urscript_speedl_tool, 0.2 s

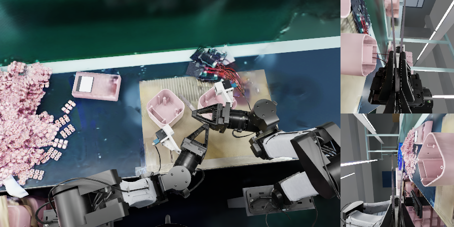R 75 806 262, -99 3 15, 3 100 -1, 11. L 99 803 219, 49 3 87, -4 -100 5, 6. Camera 958, 0 95 31, 100 0 0

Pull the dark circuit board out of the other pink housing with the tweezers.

speedl(in_tool([-0.002, 0.000, 0.001, 0.00, 0.00, 0.00]), a=5) # right
rq_move(232) # right
speedl(in_tool([0.003, -0.001, 0.002, 0.00, 0.02, 0.00]), a=5) # left
rq_move(245) # left
